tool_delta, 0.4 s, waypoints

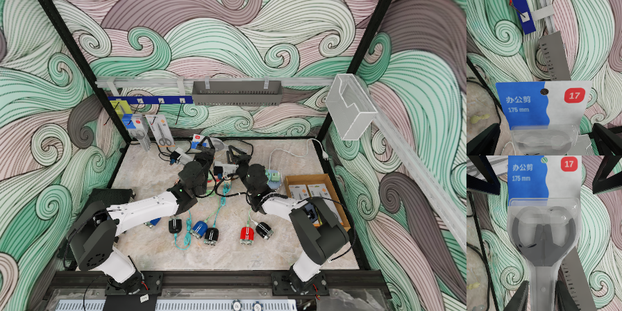R -19 609 531, -50 -13 86, 29 -96 3, 29. L -119 576 521, 3 -2 100, 31 -95 -3, 95. Camera 883, -1 77 64, 100 1 0

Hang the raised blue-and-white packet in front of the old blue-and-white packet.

R499499500500500500494 L500499511501502498501
